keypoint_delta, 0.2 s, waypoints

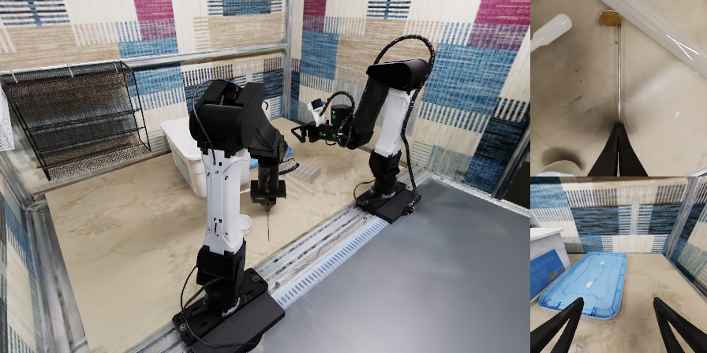R 145 436 1023, -66 16 74, 75 2 66, 94. L 7 550 674, -1 98 19, 100 0 1, 2. Camera 564, 0 54 84, 100 0 0

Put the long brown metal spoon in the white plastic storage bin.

R500500500 L506466500497500494506500494
